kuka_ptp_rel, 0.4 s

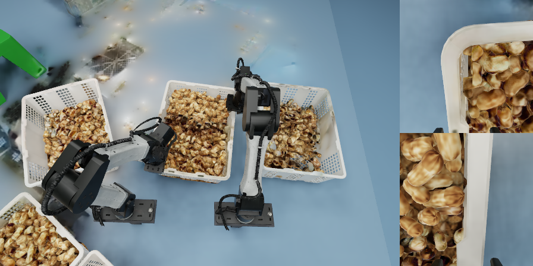R joints -1 132 95 -45 -5 6, 463 -199 179, 14 9 -99, -9 -99 -10, 36. L joints -31 78 31 -35 -3 -112, 181 110 199, 14 -3 -99, 98 -15 14, 35. Camera -162 -36 1075, 49 -1 -87, 3 -100 2

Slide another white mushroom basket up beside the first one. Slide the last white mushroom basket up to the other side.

R: PTP_REL {A1 -2.21, A2 -7.32, A3 -8.36, A4 2.26, A5 2.78, A6 -3.54}
R: GRIP(48.3)
L: PTP_REL {A1 21.33, A2 10.72, A3 11.81, A4 2.33, A5 -3.48, A6 37.80}
L: GRIP(48.2)
